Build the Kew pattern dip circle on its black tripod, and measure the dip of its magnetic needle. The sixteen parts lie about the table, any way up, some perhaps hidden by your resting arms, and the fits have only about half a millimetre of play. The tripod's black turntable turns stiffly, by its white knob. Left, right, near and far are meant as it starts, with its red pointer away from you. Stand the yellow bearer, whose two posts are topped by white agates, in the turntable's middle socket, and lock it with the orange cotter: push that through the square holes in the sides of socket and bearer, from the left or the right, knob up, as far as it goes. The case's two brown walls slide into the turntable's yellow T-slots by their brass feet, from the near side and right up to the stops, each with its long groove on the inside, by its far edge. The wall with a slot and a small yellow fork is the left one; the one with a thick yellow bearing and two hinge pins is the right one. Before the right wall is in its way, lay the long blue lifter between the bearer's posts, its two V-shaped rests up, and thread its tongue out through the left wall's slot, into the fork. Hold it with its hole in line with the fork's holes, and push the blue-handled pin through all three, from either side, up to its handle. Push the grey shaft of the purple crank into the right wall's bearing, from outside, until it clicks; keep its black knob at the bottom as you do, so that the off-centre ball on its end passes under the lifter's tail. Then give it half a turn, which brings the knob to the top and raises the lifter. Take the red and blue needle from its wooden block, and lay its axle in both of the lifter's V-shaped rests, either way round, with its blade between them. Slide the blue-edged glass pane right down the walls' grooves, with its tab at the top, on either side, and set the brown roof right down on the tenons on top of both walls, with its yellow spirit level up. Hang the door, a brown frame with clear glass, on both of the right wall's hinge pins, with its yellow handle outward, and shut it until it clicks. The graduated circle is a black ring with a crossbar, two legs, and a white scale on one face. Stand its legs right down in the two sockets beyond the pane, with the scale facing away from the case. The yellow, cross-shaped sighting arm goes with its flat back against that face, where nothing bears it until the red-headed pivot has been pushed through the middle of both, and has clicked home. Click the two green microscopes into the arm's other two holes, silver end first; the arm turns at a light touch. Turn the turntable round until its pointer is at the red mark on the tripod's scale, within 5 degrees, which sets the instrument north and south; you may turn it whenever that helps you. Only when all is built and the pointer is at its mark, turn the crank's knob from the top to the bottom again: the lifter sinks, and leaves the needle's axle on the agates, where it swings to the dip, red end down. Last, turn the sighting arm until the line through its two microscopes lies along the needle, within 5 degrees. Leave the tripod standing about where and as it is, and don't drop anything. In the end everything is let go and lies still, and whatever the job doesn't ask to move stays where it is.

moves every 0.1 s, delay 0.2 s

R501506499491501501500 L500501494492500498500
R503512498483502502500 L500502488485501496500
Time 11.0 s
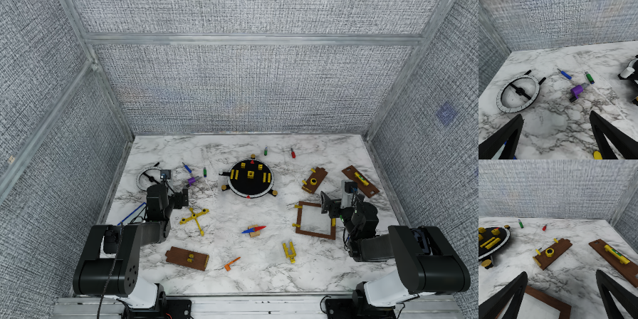C551 R586699374491526596600500509096 L435704377494547588600507503095

R503513491473503502500 L503497475476501494500
R502515483465503503500 L507490467471502492500
R502504471458503503500 L508476458469501491500
R502494462453503503500 L509468451467501490500
R501484455455503503500 L508467449469501491500
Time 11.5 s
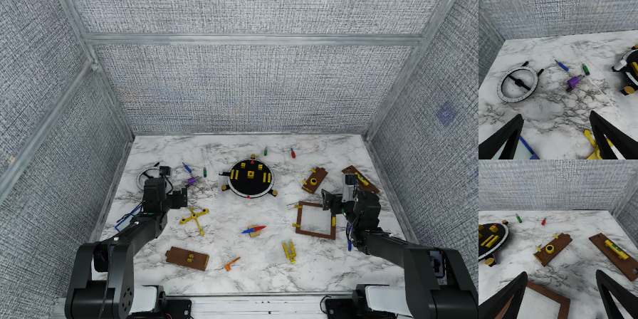C551 R586697374491543590600503508096 L436700371497563578600504501095

R501480450457504503500 L508469449472500491500
R501490448459503502500 L507481452475500493500
R501501449462503502500 L507487455477500493500
R501506454468502501500 L506489462482500494500
R501503460474502501500 L505487469486500495500
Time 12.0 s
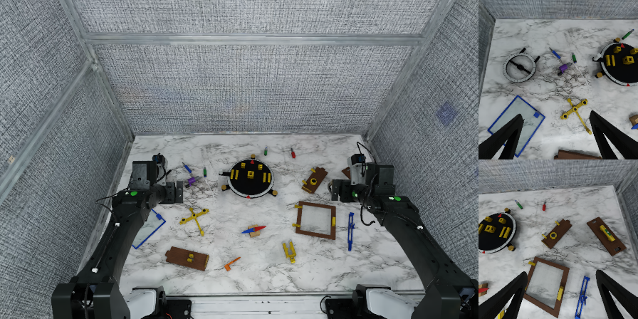C551 R586682366491573568600508504096 L438683359503581559600496500095

R502497467481502500500 L504487475489500496500
R502492473486502500500 L503486479492500497500
R502493480490502500500 L502490484494499498500
R501495484493501500500 L501495488495499498500
R501498489495501500500 L501496492497499498500
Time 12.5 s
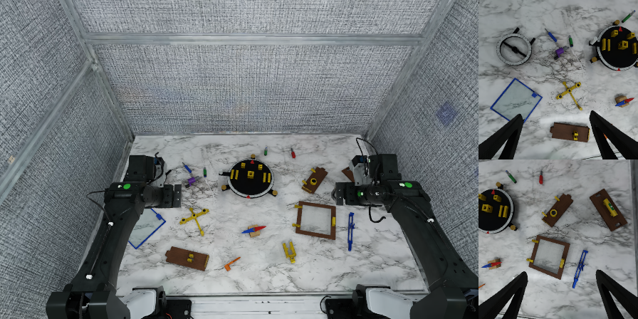C551 R586679356491587549600509502096 L439679350506589546600493500095

R501499492497501500500 L501494496
R501498495 L500493498
R502497497 L500492499
R501497498 L500492500
R501497498 L501493500
